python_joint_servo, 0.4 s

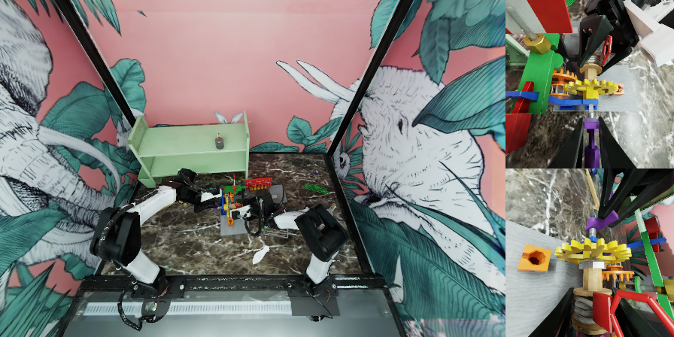R joints 34 102 42 28 -24 -68, 326 1 73, 41 77 -49, 70 8 71, 48. L joints -15 95 63 -37 39 63, 315 111 106, 9 -68 -72, -99 -12 -2, 18. Camera -106 -46 891, 63 -2 -77, -1 -100 2
right.servo_j([0.596, 1.772, 0.737, 0.483, -0.421, -1.192])
right.gripper.move(0.048)
left.servo_j([-0.258, 1.663, 1.093, -0.651, 0.679, 1.091])
left.gripper.move(0.018)

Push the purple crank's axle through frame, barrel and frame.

right.servo_j([0.597, 1.772, 0.737, 0.480, -0.420, -1.192])
right.gripper.move(0.005)
left.servo_j([-0.260, 1.685, 1.110, -0.655, 0.700, 1.091])
left.gripper.move(0.015)
